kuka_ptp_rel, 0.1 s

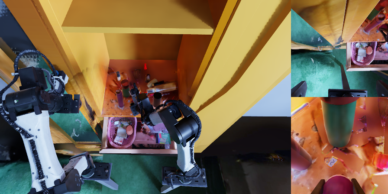R joints 36 111 46 29 0 0, 381 45 33, 66 48 -58, 59 -81 0, 35. L joints 22 63 92 -91 10 18, 192 278 319, 50 0 -87, 2 -100 1, 94. Camera -127 -37 895, 54 2 -84, 5 -100 2

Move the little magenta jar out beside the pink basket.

R: GRIP(21.6)
